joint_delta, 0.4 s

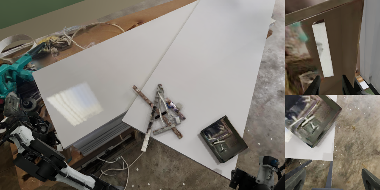R joints -13 77 98 -83 -7 -11, 281 -277 320, 48 1 -87, -1 -100 -2, 94. L joints 81 120 93 -72 10 38, 85 581 65, 15 -18 -97, 67 -70 24, 36. Camera 97 52 970, 46 21 -86, 42 -91 0

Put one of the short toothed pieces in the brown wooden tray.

L520379638359503518505
